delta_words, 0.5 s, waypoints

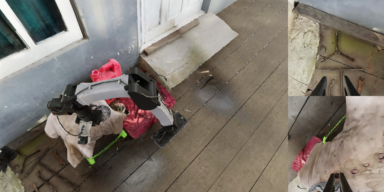R -235 692 269, 5 100 0, -100 5 8, 10. L -695 833 144, -43 88 22, 47 1 88, 29. Camera 1014, -1 85 52, 100 1 0

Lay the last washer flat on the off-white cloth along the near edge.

R left 10 up 3 away 5 ccw 1 tipleft 2 close 6 L right 0 tipaway 0 open 1
